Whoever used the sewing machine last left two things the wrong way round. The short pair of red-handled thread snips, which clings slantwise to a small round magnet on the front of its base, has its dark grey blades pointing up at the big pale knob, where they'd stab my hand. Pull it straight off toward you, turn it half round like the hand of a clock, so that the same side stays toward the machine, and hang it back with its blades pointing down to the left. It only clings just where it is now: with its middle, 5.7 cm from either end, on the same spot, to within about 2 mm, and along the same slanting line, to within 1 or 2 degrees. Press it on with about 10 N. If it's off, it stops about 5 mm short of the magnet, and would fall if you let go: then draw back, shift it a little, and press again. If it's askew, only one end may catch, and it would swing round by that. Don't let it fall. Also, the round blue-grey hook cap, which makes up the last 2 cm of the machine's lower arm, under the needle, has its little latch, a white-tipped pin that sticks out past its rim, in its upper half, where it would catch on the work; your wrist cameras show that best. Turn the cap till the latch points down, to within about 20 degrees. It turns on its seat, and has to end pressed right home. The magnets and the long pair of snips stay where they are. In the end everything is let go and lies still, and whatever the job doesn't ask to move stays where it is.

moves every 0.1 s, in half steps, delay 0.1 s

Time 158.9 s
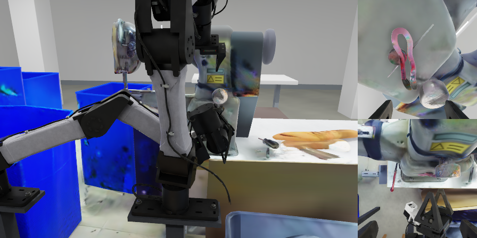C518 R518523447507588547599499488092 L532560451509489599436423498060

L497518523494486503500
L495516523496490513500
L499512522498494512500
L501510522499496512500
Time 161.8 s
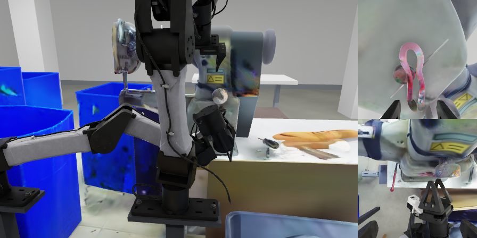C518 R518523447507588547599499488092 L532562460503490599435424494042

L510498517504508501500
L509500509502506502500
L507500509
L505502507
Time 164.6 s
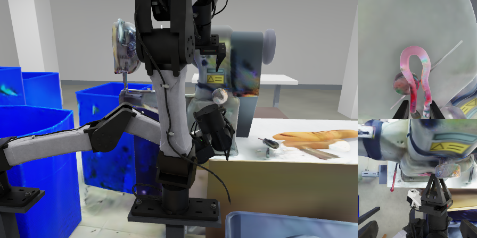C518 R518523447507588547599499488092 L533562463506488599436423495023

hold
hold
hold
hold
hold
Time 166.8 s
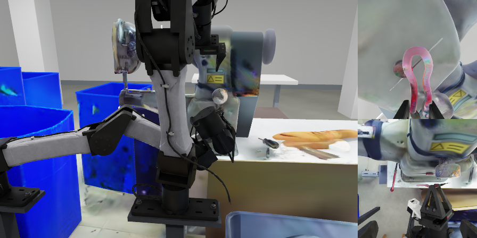C518 R518523447507588547599499488092 L531562455501490600433426494022

L506502497499500508490
L508512497499502510490
L508510497499502510490
L508510497499502508490
L508510497499502508490
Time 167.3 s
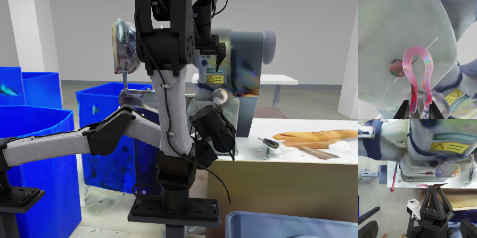C518 R518523447507588547599499488092 L531561455501490600433426493022

L506506497
L506500497
L504494498
L502488498
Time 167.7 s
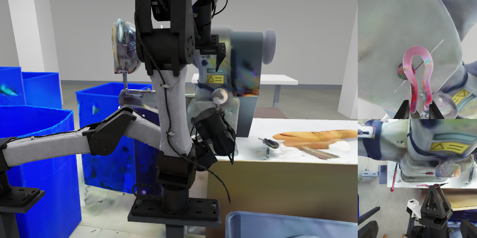C518 R518523447507588547599499488092 L531563455501491600437423494022

L500488500
L500488500
L500488500
L500488500
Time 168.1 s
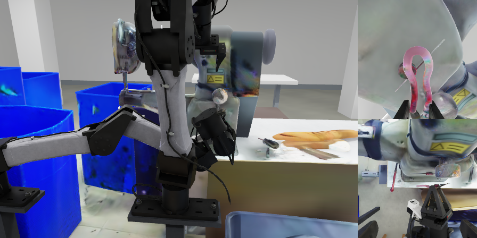C518 R518523447507588547599499488092 L532563455502491600436423494022

L500488500
L500488500
L500488500
L500488500
L500490500
L500490500
L500494500
hold
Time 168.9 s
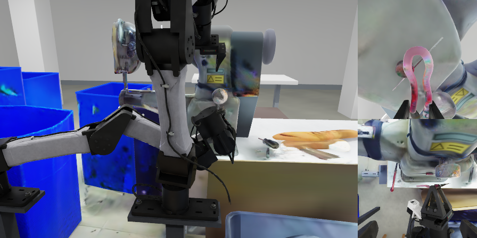C518 R518523447507588547599499488092 L532562455502491600436424494022

hold
hold
L502504500502500520490
L504506500505502538490
L504508501507502570490
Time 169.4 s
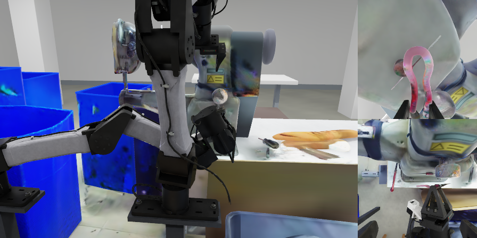C518 R518523447507588547599499488092 L532562455502491600438421494022

L504512501510502594490
L504506501511504609490
L502502504514504615490
L500502504513502621490
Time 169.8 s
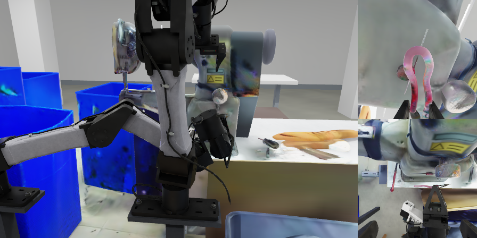C518 R518523447507588547599499488092 L532565455509490599479403492022

L501504506513502625490
L501512508512500630490
L499518510512500631490
L497522510512498633490
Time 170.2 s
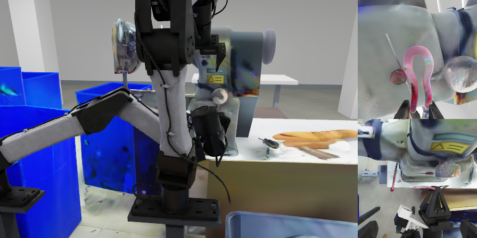C518 R518523447507588547599499488092 L533564454518492598535407486022

L493526511513498635490
L489524509513496635490
L485524512511494636490
L484520514513492635490
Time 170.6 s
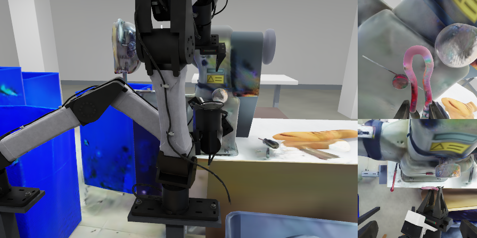C518 R518523447507588547599499488092 L533565453523498597581445480022

L480520515513492635490
L478520515513492635490
L476514515515490635490
L476504517516488633490
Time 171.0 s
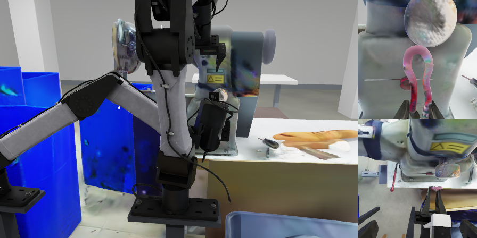C518 R518523447507588547599499488092 L531568453522507597597506478022

L476490517518488631490
L476486517518486611490
L472490518516484595490
L473494524512484563490
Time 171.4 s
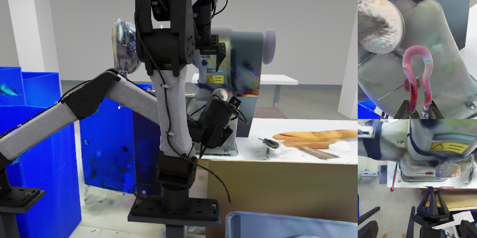C518 R518523447507588547599499488092 L531567453519512597576561478022

L475500529509486537490
L478504533506486519490
L478502537507486509490
L480502533507486505490
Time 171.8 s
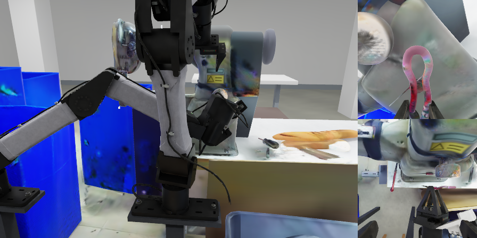C518 R518523447507588547599499488092 L530567454517513598562576479022

L483502526506486501490
L485502522506488497490
L486502520505488495490
L486502520505488493490
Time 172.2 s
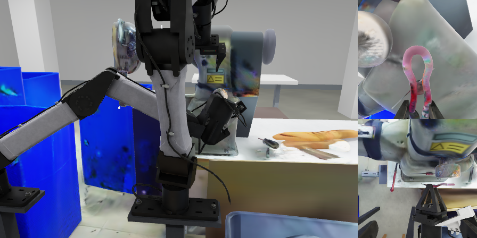C518 R518523447507588547599499488092 L530566456516512598559578480021

L486504518503488494490
L488506514503490496490
L493508507502492498490
L498512502
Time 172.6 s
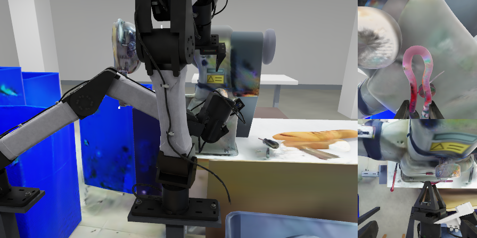C518 R518523447507588547599499488092 L528565458513511599562577484021

L502516498
L502520498
L502518498
L502510498
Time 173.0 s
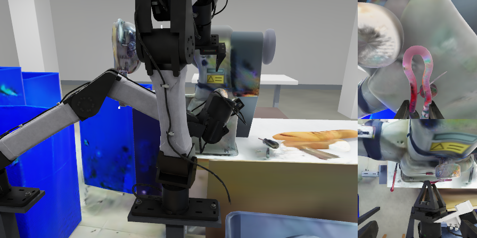C518 R518523447507588547599499488092 L528566459511510599563577486021

L502502498
hold
hold
hold
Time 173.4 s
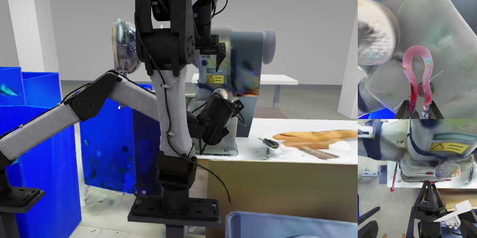C518 R518523447507588547599499488092 L528566459511510599563576486021

hold
hold
hold
hold
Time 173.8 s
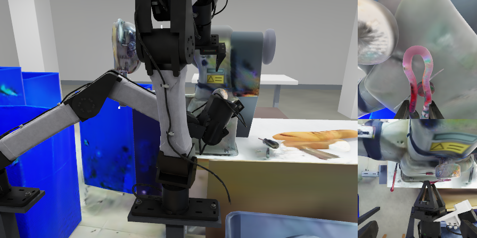C518 R518523447507588547599499488092 L528567458511510599562577485021

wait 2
L500496502501500494490
L500494504501500488490
L501494510501500488490
L502494516499502488490
L502494520499502490490
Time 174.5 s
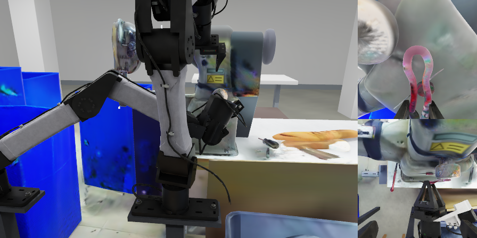C518 R518523447507588547599499488092 L528567459511510599563576485021

L503494522499504490490
L502492520499502490490
L504492516499502492490
L503492512501502492490
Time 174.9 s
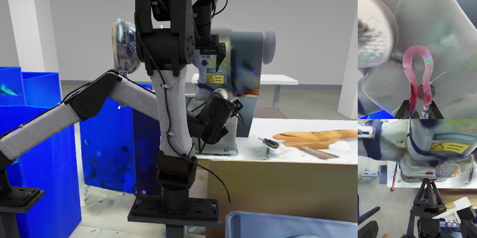C518 R518523447507588547599499488092 L528567460511511599563576485021

L505492509501502492490
L503494510501502494490
L503496508499502494490
L503498508
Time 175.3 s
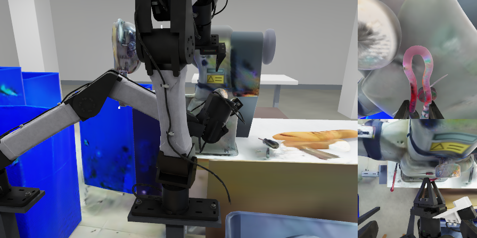C518 R518523447507588547599499488092 L528566461511511599565575485021

L501498506
hold
hold
hold
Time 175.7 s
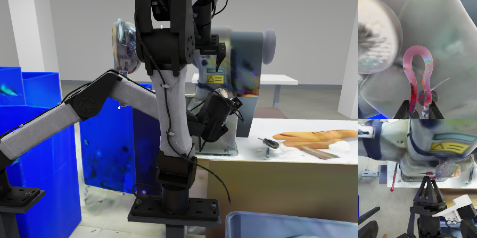C518 R518523447507588547599499488092 L528566462512511599566574484021

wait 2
L500500502500502498490
L501502506
L501502506
L499504506
L497504504
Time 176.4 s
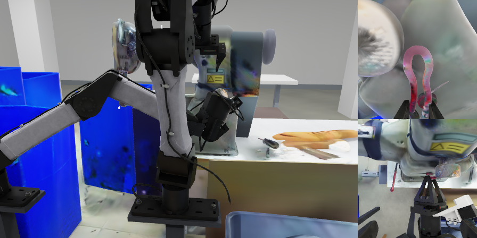C518 R518523447507588547599499488092 L529566462513511599567572483021

L497504504
L497504504
L495504505
L497504504
L496506502
L494504503
L496504502
L496504502
L496502502
L496504502
L496502502
hold
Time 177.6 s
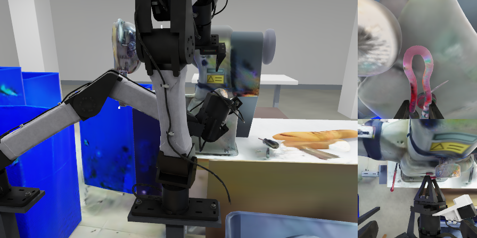C518 R518523447507588547599499488092 L529566462514511598567573483021

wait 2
L497498504
L495496507
L493496511500498498490
L492496515
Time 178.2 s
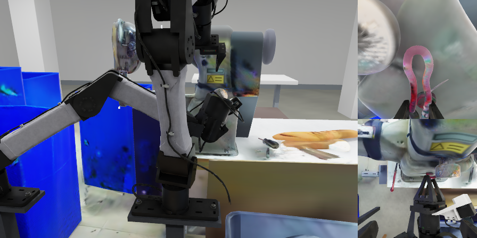C518 R518523447507588547599499488092 L529567462514511598566573483021

L489496522500496500490
L485496526500494500490
L482496534500492500490
L477496541500492500490
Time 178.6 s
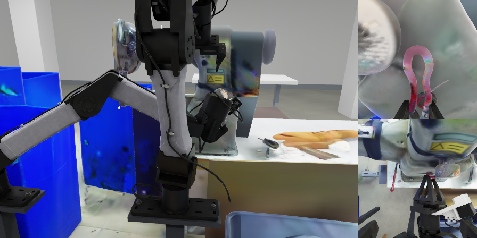C518 R518523447507588547599499488092 L529567463513511599567572483021

L474496548500490500490
L472496552500488500490
L472496550500488500490
L471496544500488498490
L471496544500488498490
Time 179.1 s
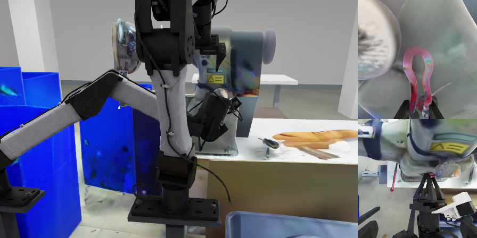C518 R518523447507588547599499488092 L529566464514511598566573483021

L471498542500488498490
L471498544500488498490
L471498544500488498490
L471498542500488498490
L471498542500488498490
L483498524500492498490
L493498505500496498490
L494498497
L497498490
L497498490
L495498491
L495498493500496498514
L495498493500496498510
L497498492500496498507
L497498490
